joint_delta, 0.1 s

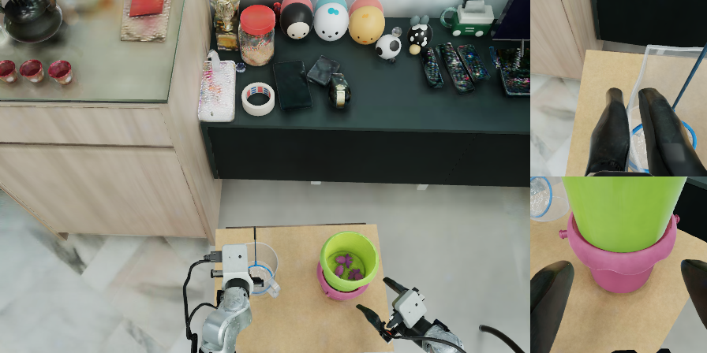R joints -6 -40 -11 -3 26 13 45, 287 -191 294, 72 59 -35, 63 -77 -1, 71. L joints -42 3 1 -6 -32 63 36, 385 95 296, 78 0 -62, -1 -100 -2, 9. Camera 59 32 1295, 46 -1 -89, -5 -100 -2

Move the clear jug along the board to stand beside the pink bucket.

L497502503493497495494491
